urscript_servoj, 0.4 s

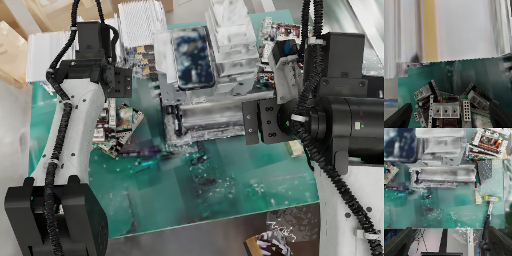R joints -12 76 98 -83 -7 -11, 275 -195 318, 50 1 -87, 1 -100 -1, 94. L joints -6 113 100 -47 -14 4, 496 137 161, 50 17 -85, -5 -97 -23, 94. Camera 62 -15 802, 40 -7 -91, -16 -99 0
servoj([-0.2152, 1.3263, 1.7181, -1.4545, -0.1252, -0.1915]) # right
rq_move(0) # right
servoj([-0.1095, 1.9805, 1.7456, -0.8207, -0.2365, 0.0649]) # left
rq_move(0) # left

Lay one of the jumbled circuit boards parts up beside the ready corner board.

servoj([-0.0932, 1.9530, 1.6594, -0.7568, -0.2052, 0.0577]) # left
